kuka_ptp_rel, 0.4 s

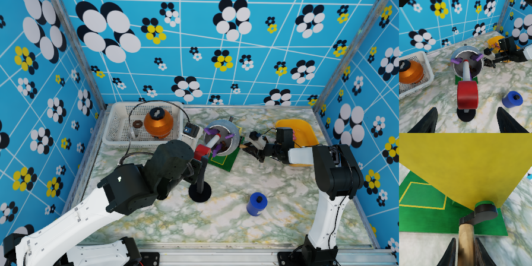R joints 5 118 61 14 -46 -45, 457 -146 43, 44 76 -47, 89 -42 16, 24. L joints -58 61 78 -50 -26 -16, 221 88 351, 77 -42 -49, -47 -88 1, 74. Camera -126 86 876, 62 -2 -78, -1 -100 2

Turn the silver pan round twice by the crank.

R: PTP_REL {A1 -2.73, A2 -5.39, A3 -3.09, A4 -4.07, A5 -3.77, A6 -3.42}
R: GRIP(39.7)
L: GRIP(74.6)
